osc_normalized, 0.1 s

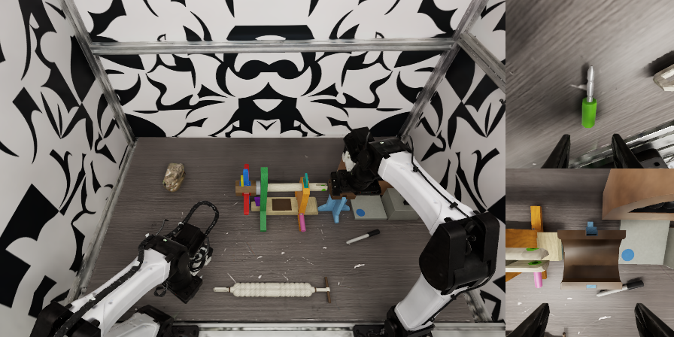R 363 -223 171, 25 0 -97, 2 -100 1, 80. L 118 250 40, -4 2 -100, -57 -82 0, 38. Camera -126 59 882, 63 0 -78, 0 -100 0

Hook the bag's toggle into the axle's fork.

[0.000, 0.000, 0.000, 0.000, 0.000, 0.000, -0.78, -0.001, 0.001, -0.021, 0.003, 0.003, -0.008, 0.15]
